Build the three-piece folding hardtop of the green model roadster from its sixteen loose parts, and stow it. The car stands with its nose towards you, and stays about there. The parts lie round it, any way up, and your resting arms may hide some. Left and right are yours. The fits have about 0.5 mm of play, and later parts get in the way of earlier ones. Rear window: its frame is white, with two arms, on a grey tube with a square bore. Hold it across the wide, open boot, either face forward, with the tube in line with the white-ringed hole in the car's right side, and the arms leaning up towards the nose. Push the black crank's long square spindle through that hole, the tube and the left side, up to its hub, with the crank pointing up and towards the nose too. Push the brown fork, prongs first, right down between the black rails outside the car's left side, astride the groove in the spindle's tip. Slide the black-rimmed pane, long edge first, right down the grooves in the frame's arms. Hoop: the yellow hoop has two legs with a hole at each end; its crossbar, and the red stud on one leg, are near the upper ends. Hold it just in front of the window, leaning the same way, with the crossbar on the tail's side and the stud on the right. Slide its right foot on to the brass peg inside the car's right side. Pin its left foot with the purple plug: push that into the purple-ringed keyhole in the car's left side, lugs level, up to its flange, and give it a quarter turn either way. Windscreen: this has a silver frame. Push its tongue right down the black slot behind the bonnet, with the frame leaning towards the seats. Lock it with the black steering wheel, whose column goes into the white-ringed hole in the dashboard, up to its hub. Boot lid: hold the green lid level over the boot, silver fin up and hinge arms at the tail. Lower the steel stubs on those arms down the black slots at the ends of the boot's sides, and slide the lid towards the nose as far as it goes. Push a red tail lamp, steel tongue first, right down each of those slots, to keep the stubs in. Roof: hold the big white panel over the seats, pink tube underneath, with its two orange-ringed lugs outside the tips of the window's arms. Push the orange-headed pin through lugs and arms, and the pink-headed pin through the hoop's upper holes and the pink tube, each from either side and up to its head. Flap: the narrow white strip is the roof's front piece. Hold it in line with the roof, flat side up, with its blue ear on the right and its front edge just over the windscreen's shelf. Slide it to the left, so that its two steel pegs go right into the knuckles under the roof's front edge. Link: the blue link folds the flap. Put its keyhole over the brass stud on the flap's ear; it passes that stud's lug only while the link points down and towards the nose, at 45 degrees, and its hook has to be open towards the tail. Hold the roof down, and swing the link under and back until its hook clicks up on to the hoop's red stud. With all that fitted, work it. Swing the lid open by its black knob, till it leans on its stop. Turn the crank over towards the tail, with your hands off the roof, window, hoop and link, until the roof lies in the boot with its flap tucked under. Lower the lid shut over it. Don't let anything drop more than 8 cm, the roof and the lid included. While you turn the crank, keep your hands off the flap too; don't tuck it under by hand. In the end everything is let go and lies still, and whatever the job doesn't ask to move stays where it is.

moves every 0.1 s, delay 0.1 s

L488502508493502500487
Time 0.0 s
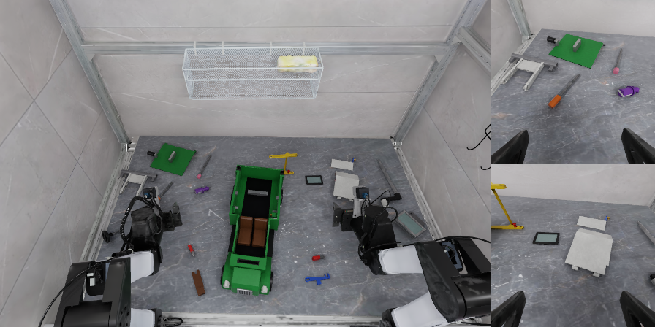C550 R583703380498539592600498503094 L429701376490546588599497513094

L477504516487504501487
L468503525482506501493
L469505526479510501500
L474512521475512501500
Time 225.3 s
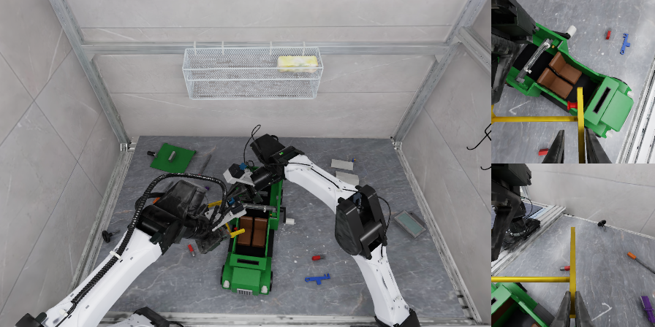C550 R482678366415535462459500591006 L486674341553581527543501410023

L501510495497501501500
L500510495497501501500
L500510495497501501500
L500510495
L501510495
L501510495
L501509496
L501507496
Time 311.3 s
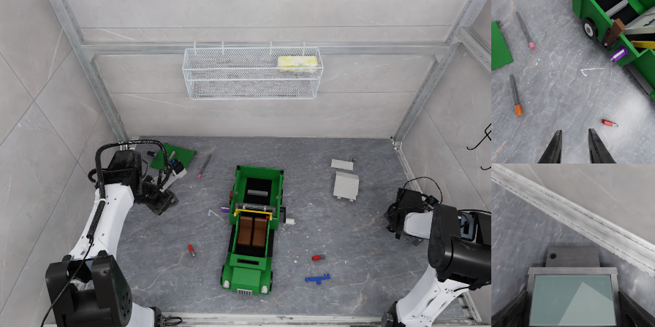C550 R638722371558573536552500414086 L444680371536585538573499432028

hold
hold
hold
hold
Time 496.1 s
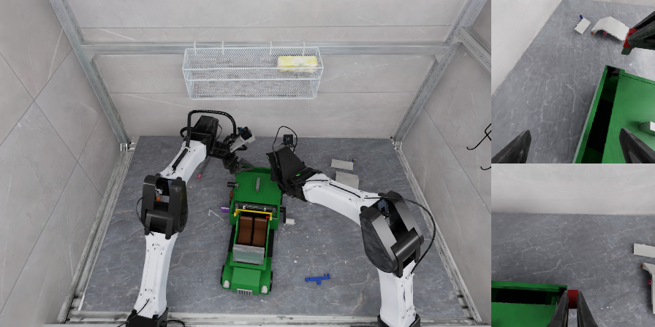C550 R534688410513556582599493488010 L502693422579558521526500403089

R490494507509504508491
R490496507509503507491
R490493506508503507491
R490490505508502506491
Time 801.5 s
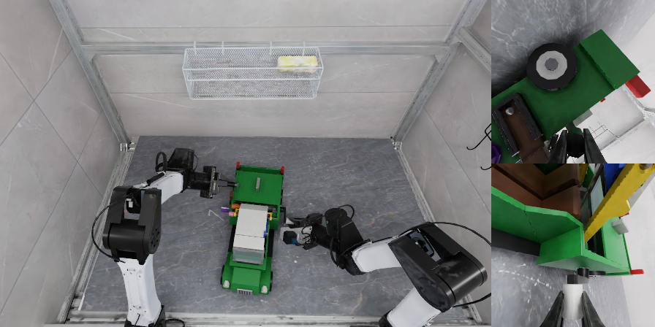C550 R534706367434543562511424564017 L488698394582551524510444582017

L500489503
L501485505
L501480509
L502475512
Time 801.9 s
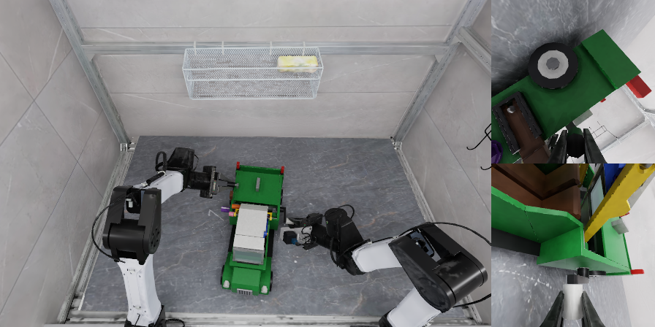C550 R534706367434543562511424564017 L488697394582552524511446583017

L502473517
L503473519
L503475522
L503478524
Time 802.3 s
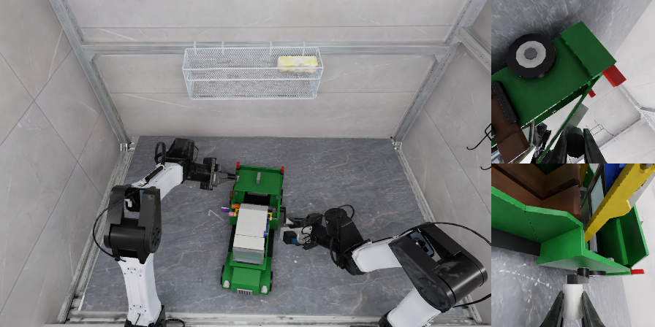C550 R534706367434543562511424564017 L489689399582552524511445583017

L503481526
L503485528
L503489528
L503493527
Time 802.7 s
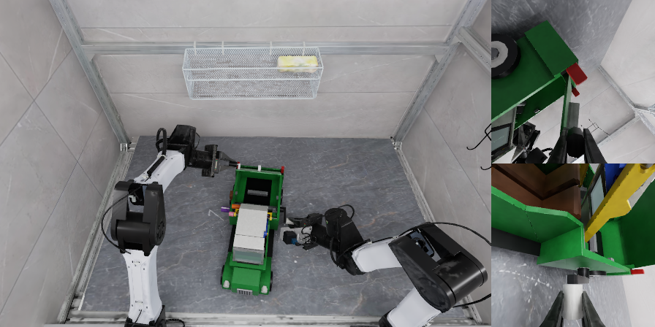C550 R534706367434543562511424564018 L490684408582551525510443581017

L503497524
L503499522
L502500514
L501501512
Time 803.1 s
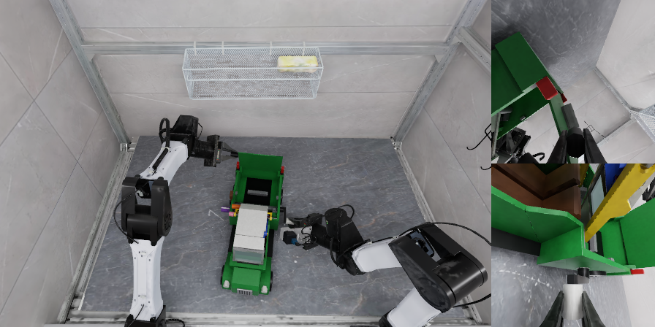C550 R534706367434543562511424564018 L491684416582551525510443581017

L501502510
L501502511
L501502509
L501502508
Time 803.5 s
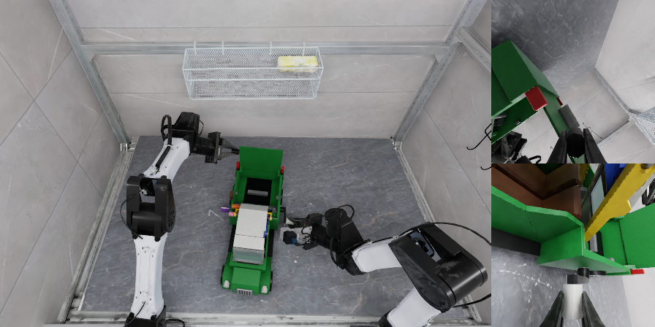C550 R534706367434543562511424564018 L491684420582551525510444582017

L501502508
L501503508
L501503508
L501502506
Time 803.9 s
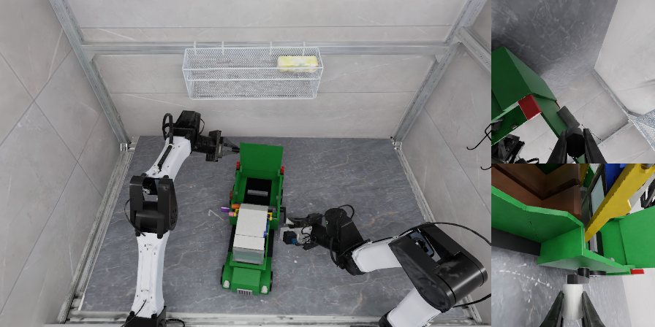C550 R534706367435543562511424564017 L492685422582551525510444582017

L501501503
hold
hold
hold
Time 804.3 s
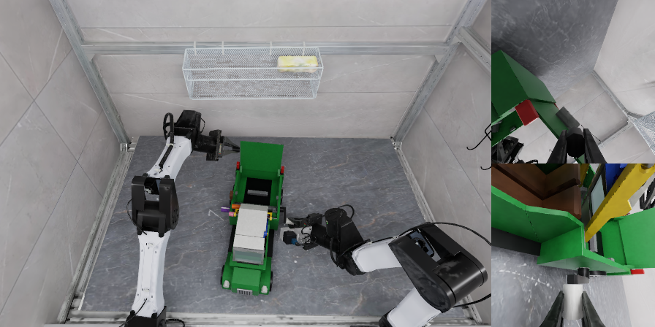C550 R534706367435543562511424564017 L492686423582551525510444582017

R500497501
R501495502
R501494504
R502493505
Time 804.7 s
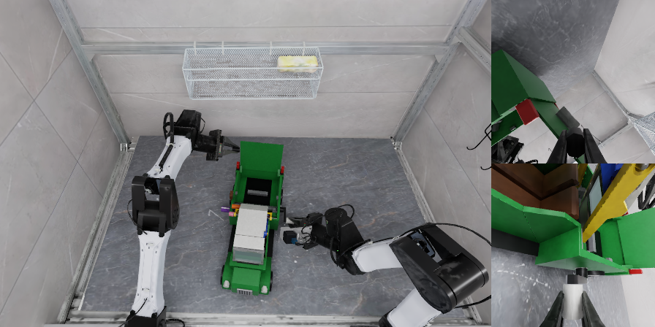C550 R534705368435543563511424564018 L492686423582552524510445583017

R502492506
R502490507
R501490508
R501488510
